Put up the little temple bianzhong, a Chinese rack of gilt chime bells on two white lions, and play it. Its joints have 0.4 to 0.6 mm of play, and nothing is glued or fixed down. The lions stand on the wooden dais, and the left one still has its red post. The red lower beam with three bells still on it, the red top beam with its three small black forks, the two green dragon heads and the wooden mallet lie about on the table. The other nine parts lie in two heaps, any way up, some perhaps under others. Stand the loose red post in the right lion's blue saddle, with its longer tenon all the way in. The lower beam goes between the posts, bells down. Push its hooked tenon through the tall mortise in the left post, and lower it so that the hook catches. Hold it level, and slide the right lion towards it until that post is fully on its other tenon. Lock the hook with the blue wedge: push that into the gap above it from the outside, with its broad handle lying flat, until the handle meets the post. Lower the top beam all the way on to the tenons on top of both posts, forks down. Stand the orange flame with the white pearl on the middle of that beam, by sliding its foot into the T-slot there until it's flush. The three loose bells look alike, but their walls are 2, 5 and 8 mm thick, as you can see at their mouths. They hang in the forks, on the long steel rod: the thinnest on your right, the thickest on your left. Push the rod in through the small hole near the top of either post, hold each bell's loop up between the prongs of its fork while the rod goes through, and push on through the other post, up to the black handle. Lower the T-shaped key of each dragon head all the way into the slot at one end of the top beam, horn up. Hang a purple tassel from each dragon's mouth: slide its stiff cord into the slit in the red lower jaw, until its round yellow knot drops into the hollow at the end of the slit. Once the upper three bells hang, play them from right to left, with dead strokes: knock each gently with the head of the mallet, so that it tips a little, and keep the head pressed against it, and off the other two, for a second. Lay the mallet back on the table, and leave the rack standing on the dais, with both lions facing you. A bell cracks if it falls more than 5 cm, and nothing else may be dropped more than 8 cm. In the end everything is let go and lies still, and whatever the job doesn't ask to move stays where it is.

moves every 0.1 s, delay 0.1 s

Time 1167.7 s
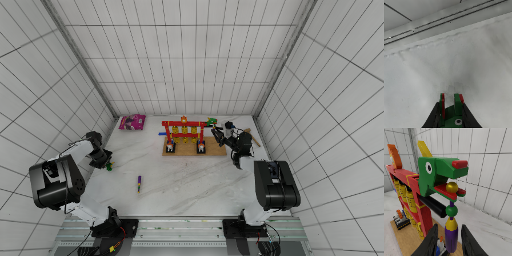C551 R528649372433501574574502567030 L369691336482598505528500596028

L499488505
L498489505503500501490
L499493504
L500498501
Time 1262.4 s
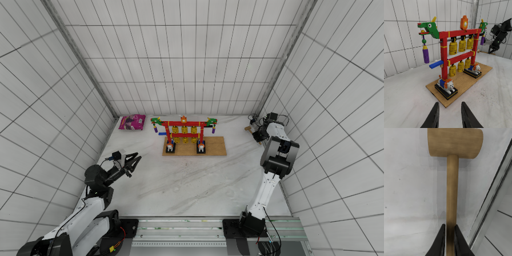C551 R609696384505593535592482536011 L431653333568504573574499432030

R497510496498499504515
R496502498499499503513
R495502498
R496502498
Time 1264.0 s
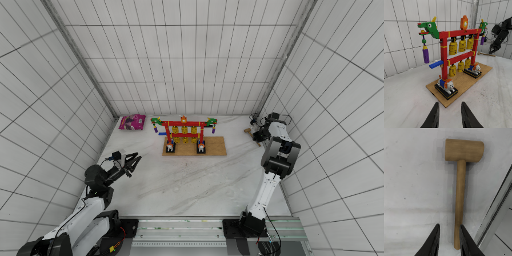C551 R603687380494592539593492535025 L431653333568504573574499432030

R480437509531506511500
R479442509532504511500
R477444507533503512500
R475441504534502512500
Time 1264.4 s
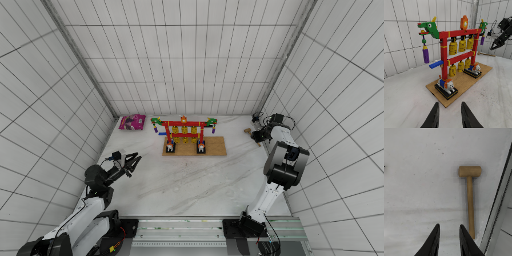C551 R595679378485582555595497531025 L431653333568504573574499432030

R474438500535500513500
R473437496534498512500
R473438493533497511500
R479446495528497508500
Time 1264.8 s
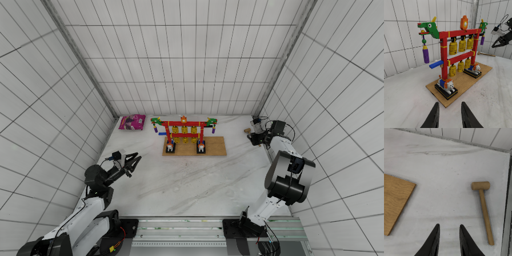C551 R585670374474565572595504531025 L431653333568504573574499432030

R477450491527496507500
R476453486526495507500
R476456481524495507500
R475455479524494507500
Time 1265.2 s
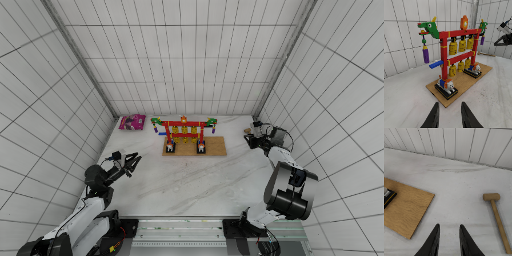C551 R577665368465549580593508536025 L431653333568504573574499432030

R475456477525493506500
R472459472524492506500
R481464481520494503500
R481465480519493502500
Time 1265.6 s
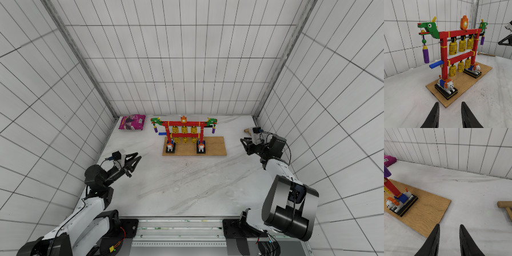C551 R568660359456534583590511543025 L431653333568504573574499432030

R480469476519493502500
R474474467519492503500
R481475475516494502500
R481474476517493501500
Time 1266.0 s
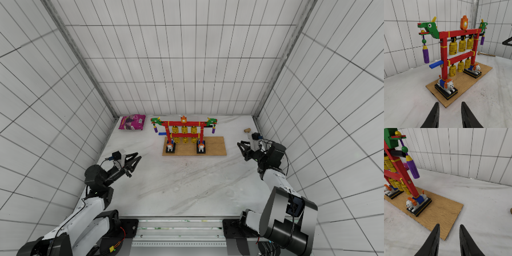C551 R561658351449524583586511550025 L431653333568504573574499432030

R480476473517492501500
R476481466516491501500
R481481473515493500500
R485481477514494499500
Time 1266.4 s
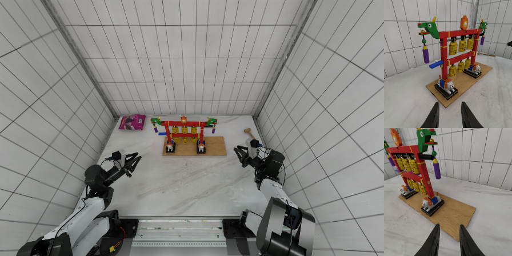C551 R554656342441514579581509558025 L431653333568504573574499432030

R487484480513495499500
R488487479511496499500
R489487481511496498500
R492486485510497498500
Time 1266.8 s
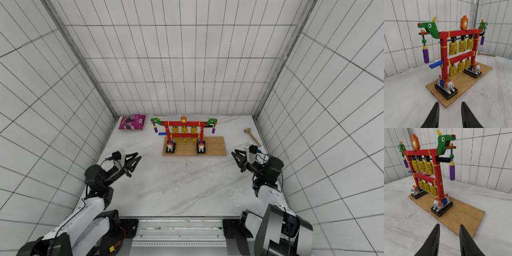C551 R550656337437509577577507563025 L431653333568504573574499432030

R493487487509498498500
R495489489508499498500
R495490489508499498500
R495491489508499498500
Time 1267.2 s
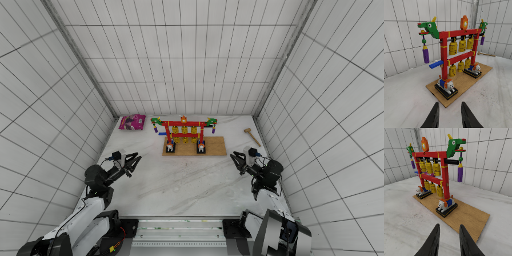C551 R548656334434507575575506565025 L431653333568504573574499432030

R495492489508499498500
R497491491507500498500
R499489494507501498500
R500489496507501498500
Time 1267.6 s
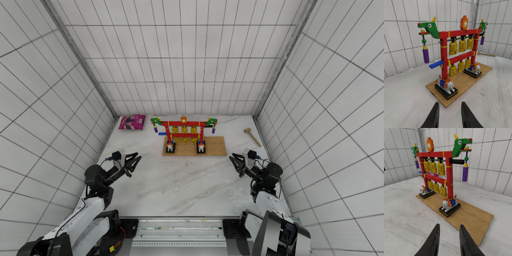C551 R547655332433506574574505567025 L431653333568504573574499432030

R500491497506502498500
R501492497505502498500
R501493497505502498500
R501493498505502498500
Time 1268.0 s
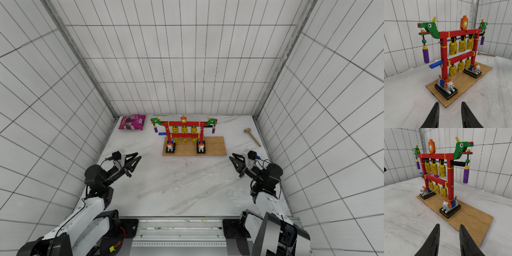C551 R547654332433504574574502567025 L431653333568504573574499432030

R501495500503501499500
R501497501
hold
hold
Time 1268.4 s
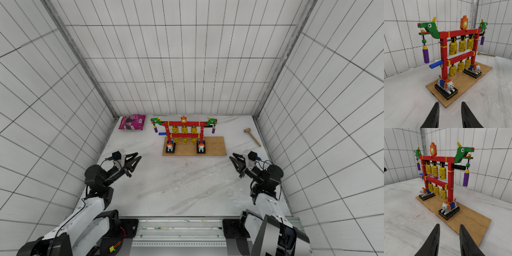C551 R547653331433503574574500567025 L431653333568504573574499432030

hold
hold
hold
hold
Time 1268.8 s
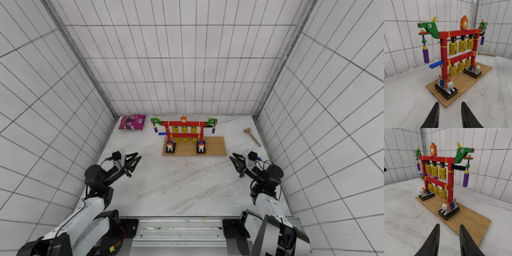C551 R547653331433503574575500567025 L431653333568504573574499432030

hold
hold
hold
hold
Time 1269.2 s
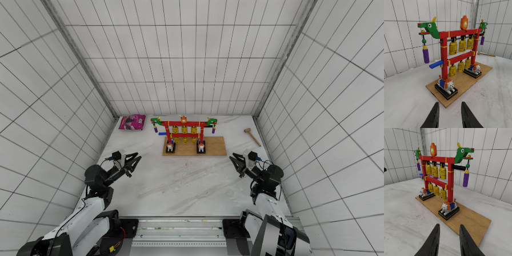C551 R547653331433503574575500567025 L431653333568504573574499432030

hold
hold
hold
hold
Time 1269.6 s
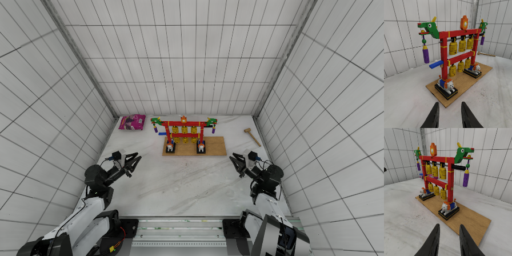C551 R547653331433503574575500567025 L431653333568504573574499432030

done
